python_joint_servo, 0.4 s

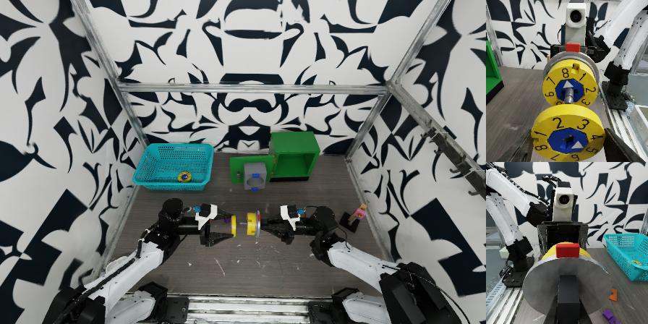R joints 24 77 26 54 -65 4, 213 -39 244, 0 100 2, 100 0 -1, 14. L joints -21 65 29 22 66 11, 211 70 237, 7 -99 -9, -100 -7 5, 67. Camera -60 27 873, 65 0 -76, 2 -100 1
right.servo_j([0.425, 1.339, 0.452, 0.949, -1.142, 0.063])
right.gripper.move(0.014)
left.servo_j([-0.359, 1.135, 0.498, 0.390, 1.152, 0.187])
left.gripper.move(0.067)

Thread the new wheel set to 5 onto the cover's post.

right.servo_j([0.428, 1.345, 0.442, 0.948, -1.144, 0.053])
right.gripper.move(0.000)
left.servo_j([-0.366, 1.120, 0.508, 0.432, 1.165, 0.168])
left.gripper.move(0.060)
